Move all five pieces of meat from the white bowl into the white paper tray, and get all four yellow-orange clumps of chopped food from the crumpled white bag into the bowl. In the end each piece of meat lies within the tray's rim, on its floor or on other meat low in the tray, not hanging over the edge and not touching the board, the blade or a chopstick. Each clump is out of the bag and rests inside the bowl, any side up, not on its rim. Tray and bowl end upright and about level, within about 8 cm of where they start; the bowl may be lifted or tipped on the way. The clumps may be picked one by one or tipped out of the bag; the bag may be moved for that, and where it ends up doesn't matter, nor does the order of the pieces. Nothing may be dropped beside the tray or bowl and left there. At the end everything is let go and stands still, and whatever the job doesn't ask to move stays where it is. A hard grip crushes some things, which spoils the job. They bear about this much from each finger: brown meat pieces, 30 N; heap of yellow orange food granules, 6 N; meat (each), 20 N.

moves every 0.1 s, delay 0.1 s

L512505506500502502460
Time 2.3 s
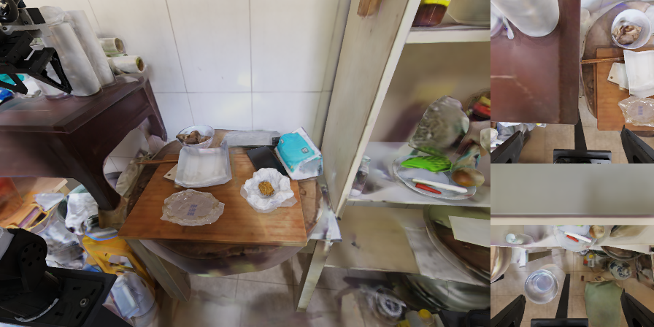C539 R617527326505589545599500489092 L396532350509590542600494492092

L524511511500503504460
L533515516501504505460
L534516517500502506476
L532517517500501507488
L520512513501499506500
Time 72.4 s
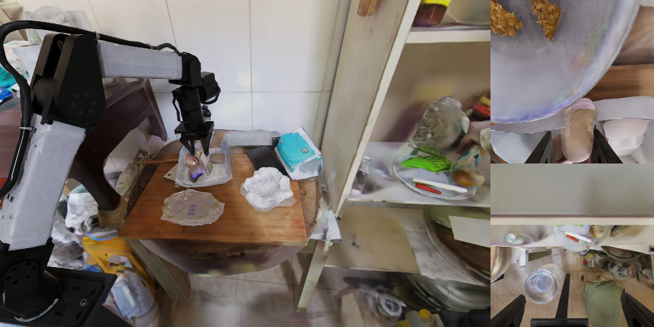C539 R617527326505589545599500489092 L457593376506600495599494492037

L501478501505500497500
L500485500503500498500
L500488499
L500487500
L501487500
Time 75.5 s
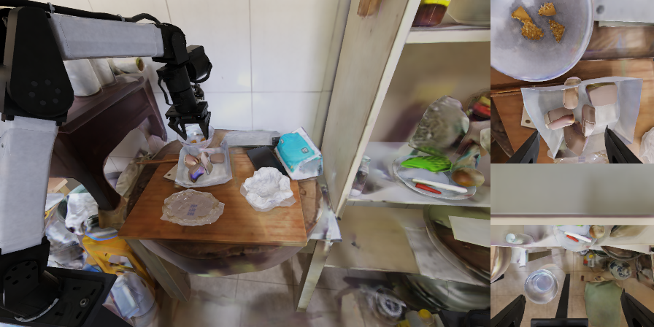C539 R617527326505589545599500489092 L457577375512599509599489493060

L520470478519489499500
L519473476519487500500
L518472477520485500500
L517470479521484500500
L516469480521483500500
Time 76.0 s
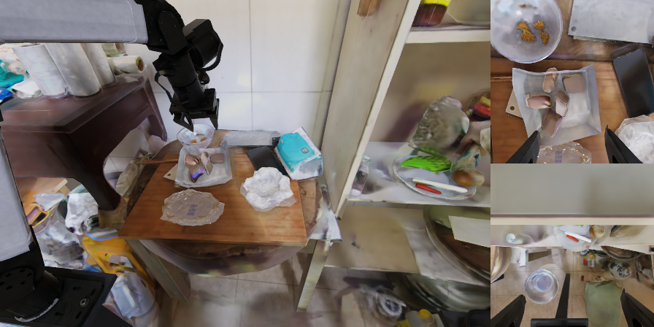C539 R617527326505589545599500489092 L468566366512593534599487499060

L515469481522483499500
L507478490517486499500
L500485498511490499500
L495491503507493499500
L496494503505496500500
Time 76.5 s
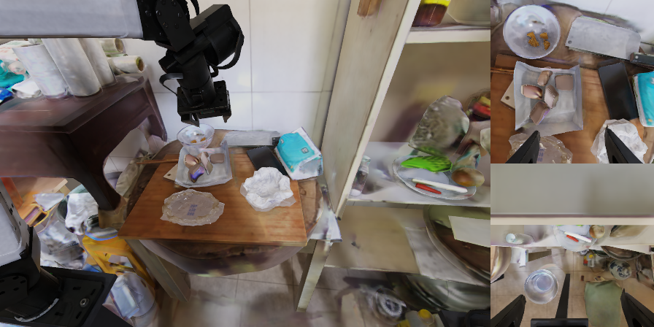C539 R617527326505589545599500489092 L474559359507585552599486509060

L497495502504497500500
L498494501503498499500
L499495500
L499496500
hold
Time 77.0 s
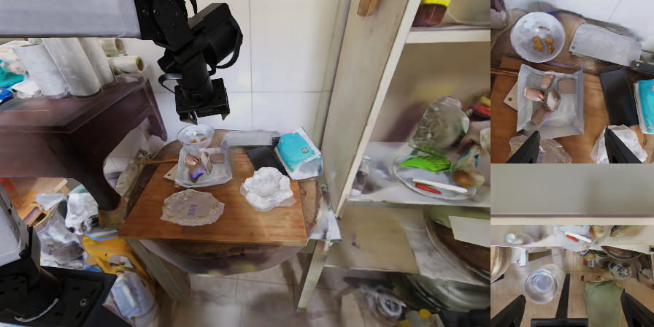C539 R617527326505589545599500489092 L473558360505583555598485512060

hold
hold
hold
hold
hold
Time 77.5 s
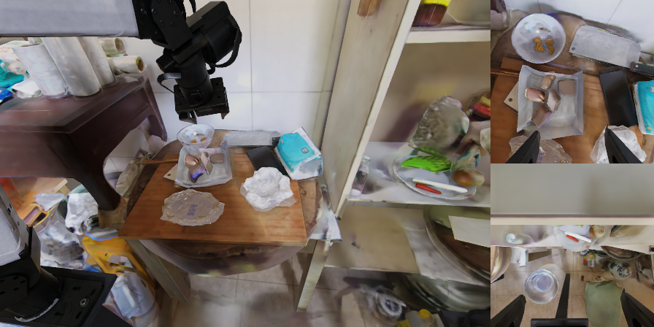C539 R617527326505589545599500489092 L472558360505583556598485512060

hold
hold
hold
hold
hold
